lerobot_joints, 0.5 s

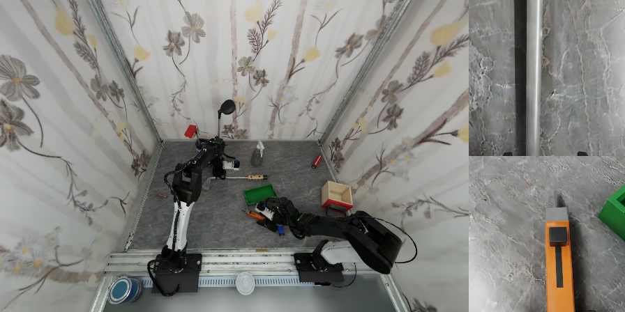R joints 40 78 18 14 -19 -16, 189 -72 27, 27 66 -70, 91 -41 -4, 45. L joints -18 134 114 -67 16 69, 429 122 53, -5 -25 -97, -100 -2 6, 37. Camera -112 73 897, 63 -2 -78, -1 -100 1
{"right_j1.pos": 40.4, "right_j2.pos": 78.4, "right_j3.pos": 17.5, "right_j4.pos": 14.2, "right_j5.pos": -19.1, "right_j6.pos": -16.3, "right_grip.pos": 46, "left_j1.pos": -18.2, "left_j2.pos": 134.4, "left_j3.pos": 114.1, "left_j4.pos": -67.1, "left_j5.pos": 15.9, "left_j6.pos": 69.2, "left_grip.pos": 38}

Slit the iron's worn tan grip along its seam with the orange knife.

{"right_j1.pos": 43.4, "right_j2.pos": 90.2, "right_j3.pos": 20.6, "right_j4.pos": 29.2, "right_j5.pos": -16.2, "right_j6.pos": -13.5, "right_grip.pos": 46, "left_j1.pos": -20.2, "left_j2.pos": 135.4, "left_j3.pos": 110.5, "left_j4.pos": -58.5, "left_j5.pos": 15.1, "left_j6.pos": 66.8, "left_grip.pos": 38}
